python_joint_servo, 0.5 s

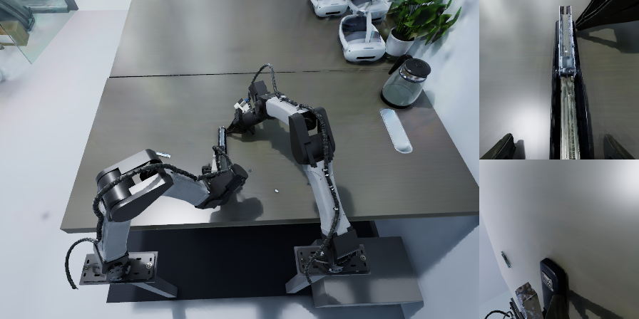R joints 19 147 116 -38 -47 30, 480 -13 19, -1 78 -63, -3 -63 -78, 0. L joints -58 117 52 14 -47 -40, 324 20 16, 85 2 -52, 0 -100 -3, 73. Camera -150 -26 833, 52 -2 -85, -4 -100 1
right.servo_j([0.335, 2.558, 2.028, -0.663, -0.829, 0.524])
right.gripper.move(0.000)
left.servo_j([-1.018, 2.039, 0.915, 0.239, -0.827, -0.693])
left.gripper.move(0.073)

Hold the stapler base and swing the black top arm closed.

left.servo_j([-1.019, 2.031, 0.920, 0.259, -0.828, -0.696])
left.gripper.move(0.074)
